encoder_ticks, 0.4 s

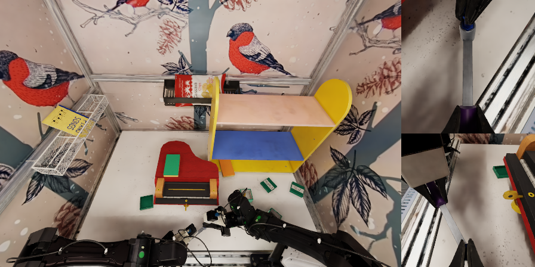R joints 47 69 23 6 -39 -29, 124 -17 110, -7 86 -50, 100 7 0, 6. L joints -87 57 28 -30 -18 -27, 64 71 84, 33 -46 -82, -82 -58 -1, 18. Camera -50 21 875, 67 -1 -75, 0 -100 2
2583,2835,2312,2111,1601,1718,6,1054,2696,2365,1707,1845,1743,18

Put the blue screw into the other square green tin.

2583,2771,2381,1982,1602,1719,0,1053,2696,2365,1710,1845,1743,0
